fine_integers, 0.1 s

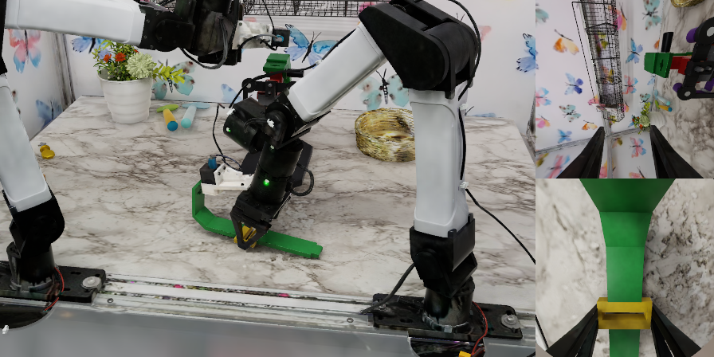R 167 0 18, 7 30 -95, 97 -23 0, 60. L 355 58 311, 97 -7 -22, -21 4 -98, 53. Camera -722 -154 617, 87 12 -48, 14 -99 0
16724,-49,1796,-22957,-18089,-3584,5995,35532,5798,31129,-13044,14410,-11269,5326

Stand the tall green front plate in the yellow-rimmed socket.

16847,233,4935,-22805,-18044,-3865,4902,35530,5800,31125,-13044,14410,-11268,5386
